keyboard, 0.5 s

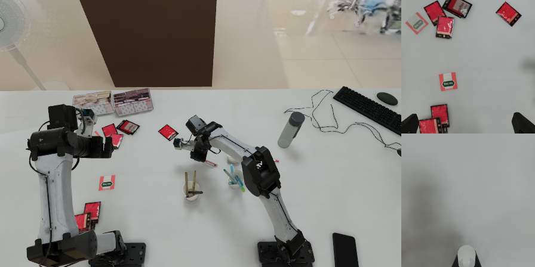R -23 929 514, -27 96 8, 21 -2 98, 8. L -343 669 402, 2 89 46, 100 -1 -1, 95. Camera 976, 0 82 57, 100 0 0

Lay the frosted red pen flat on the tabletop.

R> d1 r1 x7
